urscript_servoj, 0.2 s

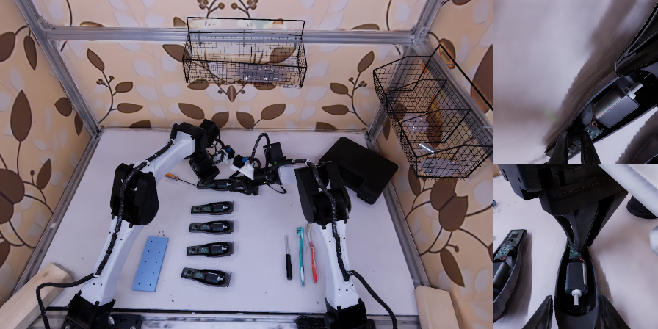R joints 17 137 90 -6 -57 -48, 455 -14 30, 5 91 -42, 100 -7 -2, 41. L joints -26 148 137 -73 6 29, 466 68 32, 7 -13 -99, -82 -57 2, 9. Camera -146 -72 862, 64 1 -77, 1 -100 0
servoj([0.2916, 2.3973, 1.5690, -0.0990, -1.0026, -0.8340]) # right
rq_move(143) # right
servoj([-0.4473, 2.5776, 2.3828, -1.2682, 0.1001, 0.5003]) # left
rq_move(230) # left

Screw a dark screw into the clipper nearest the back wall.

rq_move(157) # right
servoj([-0.4445, 2.5731, 2.3818, -1.2779, 0.1216, 0.4321]) # left
rq_move(199) # left
